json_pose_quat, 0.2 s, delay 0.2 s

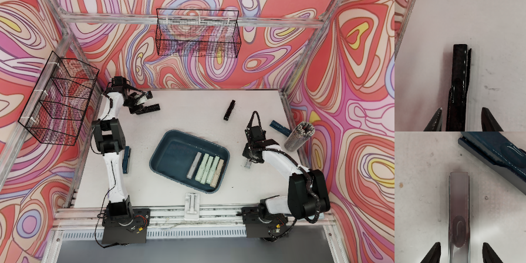R 274 -283 54, 32 -17 -93, -43 -90 2, 42. L 566 286 67, 37 -42 -83, -92 -32 -24, 43. Camera -156 26 980, 52 -3 -85, -2 -100 3
{"right": {"position": [0.274, -0.283, 0.054], "rotation": [0.048, 0.959, -0.215, 0.180], "gripper": 0.042}, "left": {"position": [0.566, 0.286, 0.067], "rotation": [0.060, 0.760, -0.580, 0.287], "gripper": 0.043}}

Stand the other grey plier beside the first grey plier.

{"right": {"position": [0.284, -0.284, 0.017], "rotation": [0.045, 0.961, -0.204, 0.181]}, "left": {"rotation": [0.059, 0.760, -0.580, 0.287], "gripper": 0.044}}
